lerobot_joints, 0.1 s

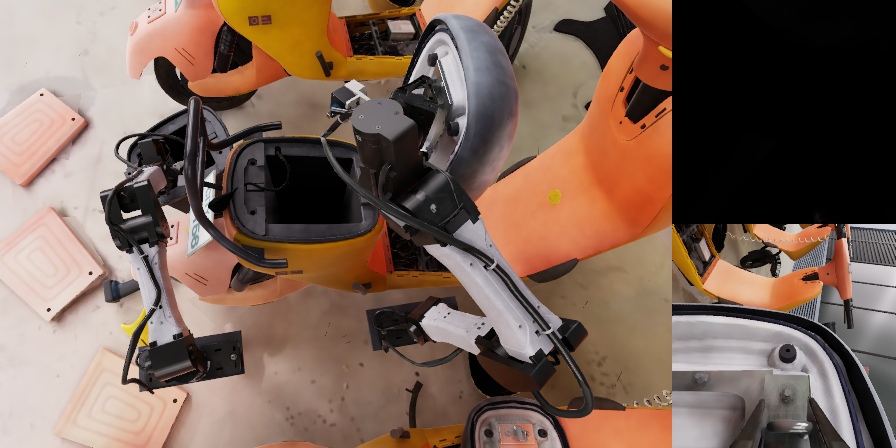R joints 32 78 89 -36 63 -73, 357 -214 854, 82 -53 -19, 22 -1 98, 28. L joints 10 175 121 -16 7 73, 560 339 192, 37 -5 -93, -84 -45 -31, 26. Camera 51 2 1321, 24 -11 -96, -15 -98 8
{"right_j1.pos": 31.8, "right_j2.pos": 77.5, "right_j3.pos": 88.5, "right_j4.pos": -36.3, "right_j5.pos": 63.0, "right_j6.pos": -73.5, "right_grip.pos": 30, "left_j1.pos": 10.0, "left_j2.pos": 174.6, "left_j3.pos": 121.2, "left_j4.pos": -15.8, "left_j5.pos": 7.2, "left_j6.pos": 72.7, "left_grip.pos": 28}

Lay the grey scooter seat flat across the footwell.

{"right_j1.pos": 26.8, "right_j2.pos": 74.9, "right_j3.pos": 91.1, "right_j4.pos": -38.7, "right_j5.pos": 59.4, "right_j6.pos": -69.4, "right_grip.pos": 0, "left_j1.pos": 10.2, "left_j2.pos": 166.5, "left_j3.pos": 118.4, "left_j4.pos": -19.0, "left_j5.pos": 7.9, "left_j6.pos": 71.7, "left_grip.pos": 30}
